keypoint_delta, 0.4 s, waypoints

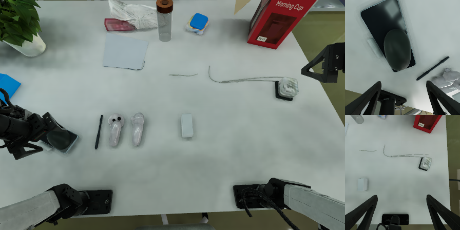R 354 242 222, -1 86 51, 100 -2 5, 94. L -403 470 119, 10 99 4, 70 -10 71, 88. Camera 559, 1 91 41, 100 -1 0

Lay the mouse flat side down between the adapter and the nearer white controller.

R500500500500499500500500500 L476496500499496516497503506
